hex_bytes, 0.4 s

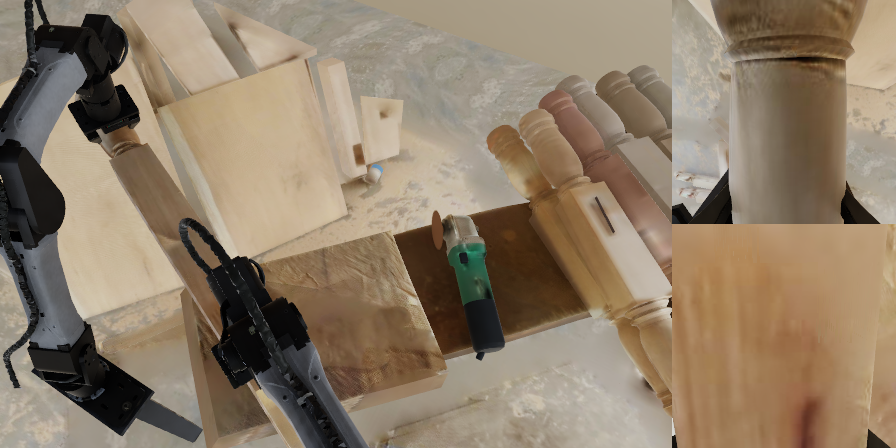R -120 742 202, -22 96 19, 81 7 59, 73. L -426 739 616, -21 97 14, 80 9 59, 54. Camera 912, 0 87 49, 100 0 0

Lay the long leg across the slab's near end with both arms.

78B5B47CF7AC7F58DDA7176C7887D87A77F38E0DC8
